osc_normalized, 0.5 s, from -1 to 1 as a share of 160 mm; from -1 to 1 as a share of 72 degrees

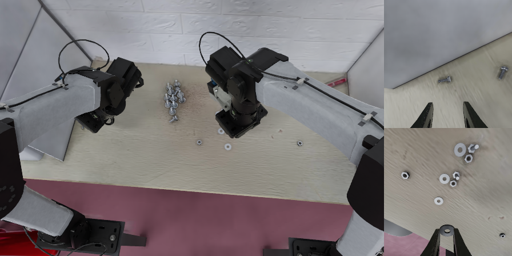R 275 -63 89, 1 1 -100, 64 -77 0, 18. L 298 332 76, 20 63 -76, 91 -40 -10, 39. Camera -4 1 703, 41 7 -91, 9 -100 -4

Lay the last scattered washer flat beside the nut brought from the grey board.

[-0.044, 0.235, -0.299, -0.030, 0.013, 0.096, 0.71, -0.006, 0.077, -0.291, -0.006, -0.005, 0.042, 0.14]
